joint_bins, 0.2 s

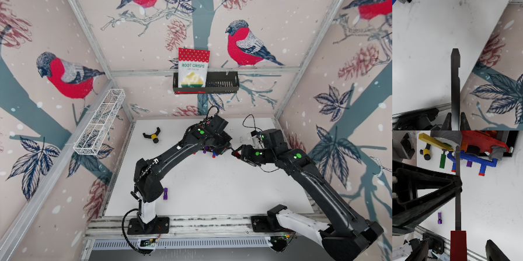R joints 24 60 67 -53 -23 42, 235 -130 279, 41 62 -67, 1 -74 -68, 57. L joints -50 108 108 -49 14 -86, 302 -102 261, 23 -63 -74, 44 -61 66, 7. Camera -124 54 897, 64 1 -77, -1 -100 -2

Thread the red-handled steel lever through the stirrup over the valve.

127 129 129 126 126 127 48 128 128 128 128 128 128 0
